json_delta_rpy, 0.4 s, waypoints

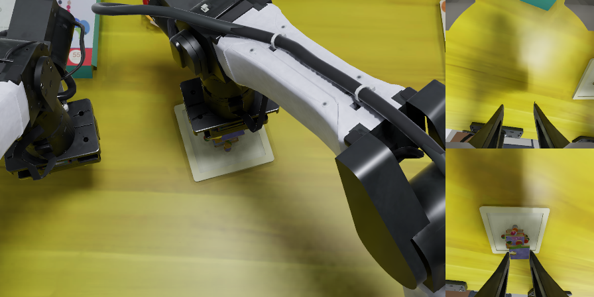R 289 3 49, -4 -2 -100, 28 -96 1, 29. L 239 198 70, -2 0 -100, 24 -97 0, 45. Camera 1 0 853, 31 1 -95, 0 -100 -2

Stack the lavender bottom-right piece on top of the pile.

{"right": {"position": {"x": 5.3, "y": 7.3, "z": 5.8}, "rotation": {"roll": 0.6, "pitch": -1.5, "yaw": -0.5}, "grip": 0.25}, "left": {"position": {"x": -2.8, "y": 5.4, "z": 6.8}, "rotation": {"roll": 0.5, "pitch": -0.9, "yaw": 0.9}, "grip": 0.50}}
